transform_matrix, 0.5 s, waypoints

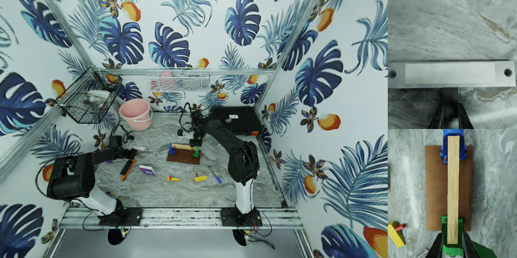R 368 -54 136, 4 34 -94, 99 -12 0, 25. L 368 350 15, 49 -10 -87, -17 -99 1, 18. Camera -56 -61 808, 63 0 -78, 0 -100 0
right matrix: 0.114 0.993 0.037 0.368 0.931 -0.120 0.345 -0.054 0.347 -0.005 -0.938 0.136; gripper: 0.025
left matrix: 0.856 -0.171 0.488 0.368 -0.142 -0.985 -0.097 0.350 0.497 0.014 -0.868 0.015; gripper: 0.018

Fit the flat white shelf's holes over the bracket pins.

right matrix: 0.238 0.962 0.136 0.382 0.903 -0.270 0.334 -0.105 0.358 0.044 -0.933 0.155
left matrix: 0.858 -0.168 0.485 0.359 -0.144 -0.986 -0.088 0.335 0.493 0.006 -0.870 0.059; gripper: 0.000
